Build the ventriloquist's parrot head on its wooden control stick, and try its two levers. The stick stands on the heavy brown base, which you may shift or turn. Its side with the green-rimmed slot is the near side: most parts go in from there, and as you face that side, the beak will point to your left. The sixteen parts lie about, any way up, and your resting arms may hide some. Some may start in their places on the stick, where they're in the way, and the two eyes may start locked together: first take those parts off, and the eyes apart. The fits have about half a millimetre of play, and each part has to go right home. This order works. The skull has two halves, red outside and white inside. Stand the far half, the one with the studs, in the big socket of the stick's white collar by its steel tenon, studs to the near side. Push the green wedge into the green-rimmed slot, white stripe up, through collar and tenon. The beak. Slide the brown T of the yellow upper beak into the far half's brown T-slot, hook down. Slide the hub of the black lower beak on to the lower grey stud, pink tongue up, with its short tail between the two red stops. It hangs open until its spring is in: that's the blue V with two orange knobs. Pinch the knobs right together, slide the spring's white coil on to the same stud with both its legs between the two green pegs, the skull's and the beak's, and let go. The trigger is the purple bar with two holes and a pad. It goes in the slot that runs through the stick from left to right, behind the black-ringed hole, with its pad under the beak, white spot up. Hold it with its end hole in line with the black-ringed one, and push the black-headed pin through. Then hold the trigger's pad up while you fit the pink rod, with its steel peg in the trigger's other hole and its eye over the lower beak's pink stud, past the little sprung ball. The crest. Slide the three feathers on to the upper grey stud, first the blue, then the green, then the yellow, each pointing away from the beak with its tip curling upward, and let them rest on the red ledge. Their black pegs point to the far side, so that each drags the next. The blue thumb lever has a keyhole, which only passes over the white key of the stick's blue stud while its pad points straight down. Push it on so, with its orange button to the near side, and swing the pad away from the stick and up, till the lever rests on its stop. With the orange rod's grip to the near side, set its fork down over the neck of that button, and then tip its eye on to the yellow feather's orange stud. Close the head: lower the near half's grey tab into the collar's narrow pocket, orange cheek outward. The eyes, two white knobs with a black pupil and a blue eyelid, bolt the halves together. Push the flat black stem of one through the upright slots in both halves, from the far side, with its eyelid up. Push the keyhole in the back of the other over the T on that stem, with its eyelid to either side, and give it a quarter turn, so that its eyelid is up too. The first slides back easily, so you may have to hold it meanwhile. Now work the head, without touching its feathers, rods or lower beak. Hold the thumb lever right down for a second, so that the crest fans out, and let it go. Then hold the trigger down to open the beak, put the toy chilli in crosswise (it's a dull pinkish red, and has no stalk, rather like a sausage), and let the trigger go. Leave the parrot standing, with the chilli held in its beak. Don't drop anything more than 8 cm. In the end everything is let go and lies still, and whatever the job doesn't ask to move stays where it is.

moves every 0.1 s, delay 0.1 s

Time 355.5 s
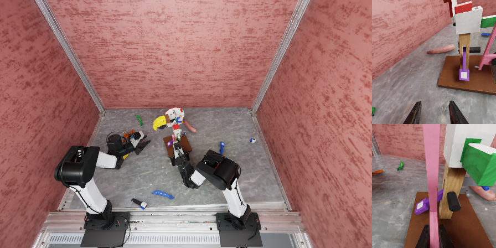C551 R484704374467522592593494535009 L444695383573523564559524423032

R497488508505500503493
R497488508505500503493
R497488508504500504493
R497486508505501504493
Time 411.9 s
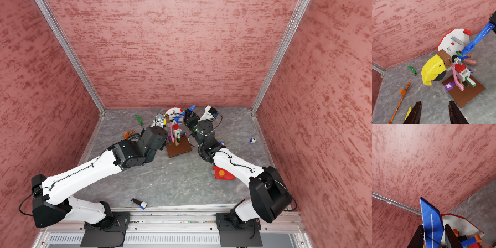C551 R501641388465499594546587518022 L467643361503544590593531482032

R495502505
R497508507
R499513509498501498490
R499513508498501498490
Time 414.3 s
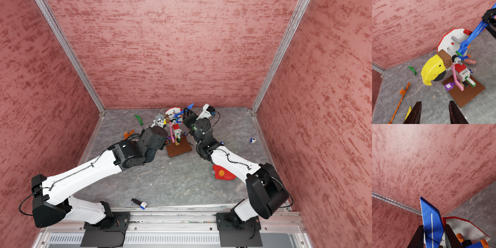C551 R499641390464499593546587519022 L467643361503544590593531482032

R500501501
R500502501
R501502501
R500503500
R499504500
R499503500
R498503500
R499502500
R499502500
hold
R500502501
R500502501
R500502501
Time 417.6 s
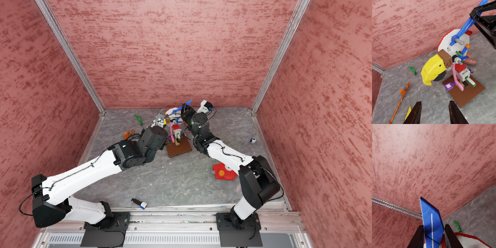C551 R497642397466500594545588517022 L467643361503544590593531482032

R498500505
R499500503
R499500502
hold
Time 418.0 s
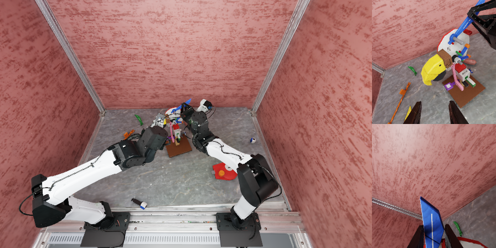C551 R497642399466500594545588517022 L467643361503544590593531482032

hold
hold
R500503501499500505514
R501506501497500510514
R501506501497500510513
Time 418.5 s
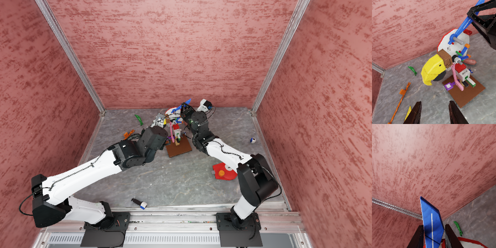C551 R497642399466500594545588516022 L467643361503544590593531482032

R502504499497500511500
R502504498497499511500
R502504498498499509500
R502504498499500506500
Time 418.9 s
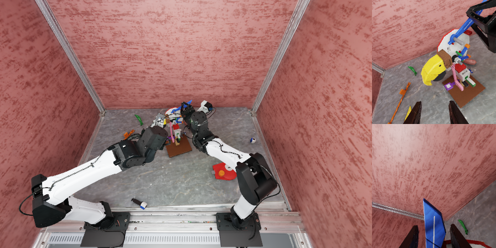C551 R497643400466501594536593512035 L467643361503544590593531482032

R500505497500499503500
R500506496
R500506496
R500507496
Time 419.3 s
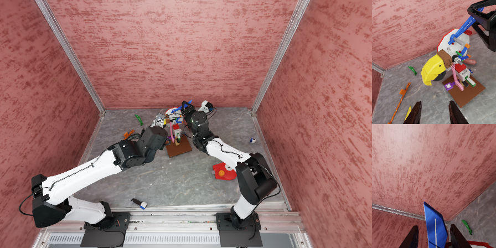C551 R498643400466499594532594512035 L467643361503544590593531482032

R500505497
R500501498
R500498498
R500498499
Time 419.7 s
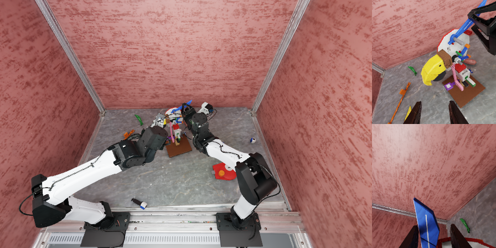C551 R498645399466500594532594512035 L467643361503544590593531482032

R500498499
R500498499
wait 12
R502499493 L488507506495499499505
R503499486 L476514512490498498505
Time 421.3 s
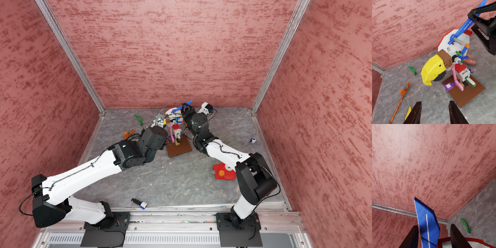C551 R498645399465500594532594512035 L467643361503544590593531482032

R504499482 L466519516486497497500
R505498480 L463522518484497495500
R504500480 L466523516484499494500
R505500482 L473520514485500493500
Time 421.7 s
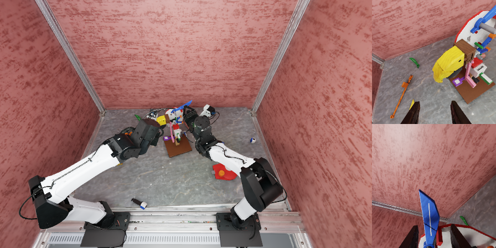C551 R499644395465500594532594512035 L458649366499553585595528483037

R503500489 L477521516487501493500
R501500495 L480522520488501493500
R500502499 L482523523489501494500
R500503500 L483525526490499495500
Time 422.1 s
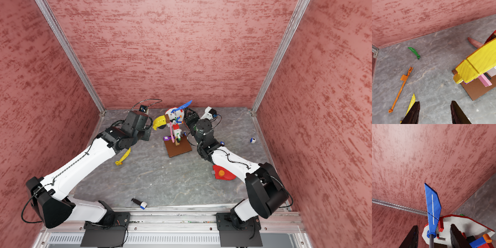C551 R501643390464499593531594513035 L446656373500566575597519484037

R499503500 L484523528492499496500
R499503500 L483521530493498497500
R499503500 L488513524496499497500
R500503501 L489514525497499497500
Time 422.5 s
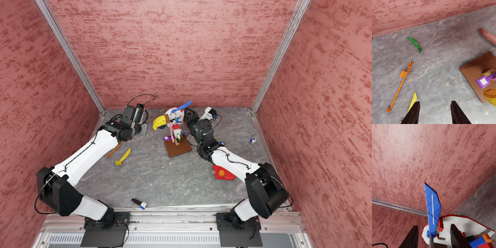C551 R501643390465499594531594513035 L440664380498573568598515486037

R500503501 L489516526497498498500
R500502501 L485521532496497498500
R500502501 L488517525497497498500
R499502501 L489518525497498498500
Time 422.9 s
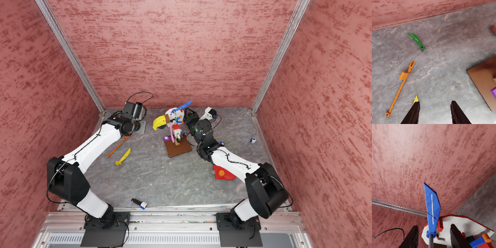C551 R501643390466499594531594512035 L435672389496578562598514489037

R499502501 L489519526497498498500
R499502501 L487523532496497498500
R499502501 L489520524497497499500
R499502501 L490522523496498499500
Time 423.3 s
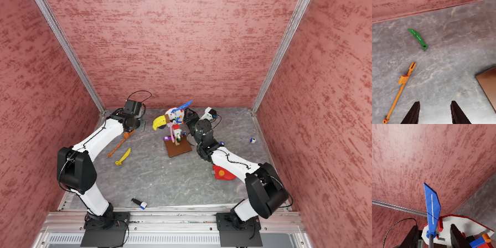C551 R501643390466499594531594512035 L431680396494582557599513492037

R499502501 L490522524496498499500
R499502501 L487527530495497499500
R499502501 L485535529492496499500
L485538527491497499500
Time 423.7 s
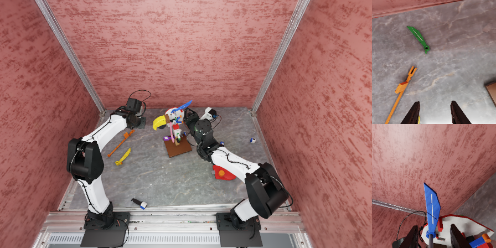C551 R501644390466499594532594512035 L428687404492585553599513494037

L487536524490497499500
L487535523491497499500
L487535524491497499500
L487535523491497499500
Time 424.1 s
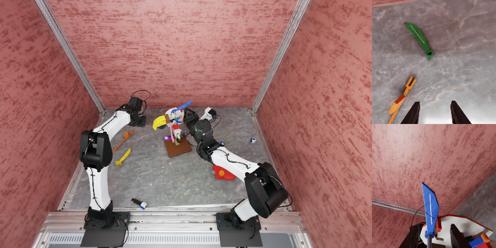C551 R501644390466500594532594512035 L425698414491588546599512497037

L489527515493497499500
L490523512494498499500
L492518510495498499500
L493516514497498499500
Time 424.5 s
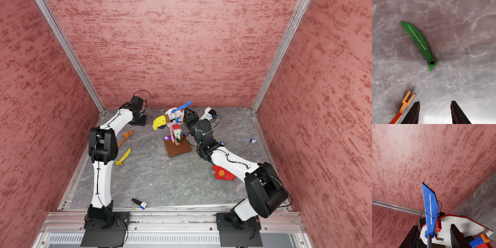C551 R501644390466500594532594512035 L423705420490590542599512499037

L493516507497498499500
L492517504496498499500
L493515504496498499500
L493513507497498499500
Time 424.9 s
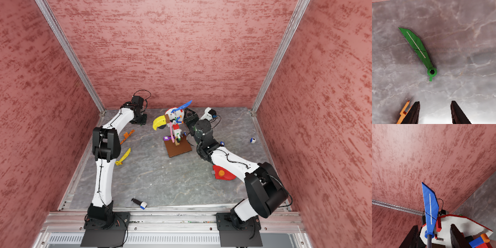C551 R501644390466500594532594512035 L422708425490590542599511499037

L493514505497498499500
L493514503496498499500
L492514503496498499500
L492514503496498499500
